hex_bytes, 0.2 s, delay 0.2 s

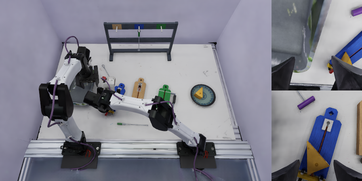R -148 890 406, 5 69 72, 100 3 -9, 69. L -271 871 486, -3 99 17, 99 0 17, 73. Camera 966, -1 89 46, 100 1 0

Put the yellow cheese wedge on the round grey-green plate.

80D7FE7F98048098033017FC8008038017F97FC237
